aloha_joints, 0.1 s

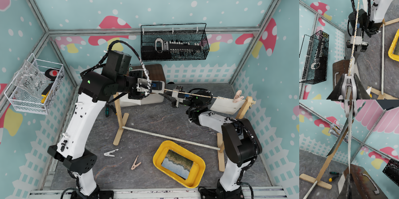R joints 18 106 63 66 -61 -12, 391 -25 320, 16 97 18, 82 -23 52, 1. L joints -33 105 142 -75 22 67, 328 22 439, 41 -71 -57, -77 7 -63, 18. Camera -112 34 930, 61 -1 -79, -1 -100 0
[-0.569, 1.828, 2.471, -1.306, 0.387, 1.174, 0.20, 0.310, 1.851, 1.097, 1.152, -1.067, -0.213, 0.01]

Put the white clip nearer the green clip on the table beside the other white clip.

[-0.564, 1.812, 2.475, -1.308, 0.402, 1.180, 0.13, 0.311, 1.851, 1.103, 1.157, -1.056, -0.201, 0.00]
